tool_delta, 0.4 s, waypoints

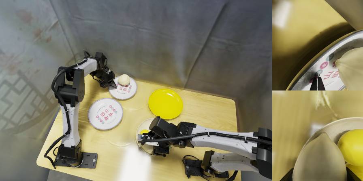R 90 798 200, -40 92 2, 4 0 100, 66. L -119 836 571, 53 85 -1, 81 -51 28, 0. Camera 855, 1 84 54, 100 -1 0

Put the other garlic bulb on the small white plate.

R502500498500500500493 L499492506504499499500
